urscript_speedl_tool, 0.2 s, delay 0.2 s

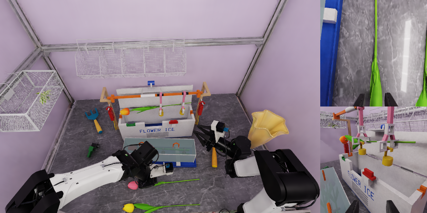R 166 622 415, -81 -9 58, 58 0 81, 35. L -28 738 240, 41 91 5, 11 0 -99, 26. Camera 809, -1 74 67, 100 1 0

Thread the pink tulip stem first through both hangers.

speedl(in_tool([0.000, 0.000, 0.000, 0.00, 0.00, 0.00]), a=5) # right
rq_move(155) # right
speedl(in_tool([0.005, 0.000, 0.055, 0.02, 0.01, -0.01]), a=5) # left
rq_move(184) # left
